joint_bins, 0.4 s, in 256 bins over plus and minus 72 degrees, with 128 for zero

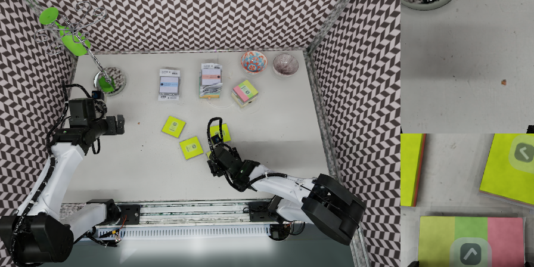R joints 52 79 28 -9 14 22, 207 -104 18, 47 23 -85, 44 -90 0, 76. L joints 0 72 51 -34 -1 0, 328 305 138, 56 0 -83, 0 -100 0, 94. Camera 3 -25 891, 34 0 -94, -2 -100 0

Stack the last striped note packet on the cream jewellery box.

127 121 134 114 128 127 183 128 128 128 128 128 128 255
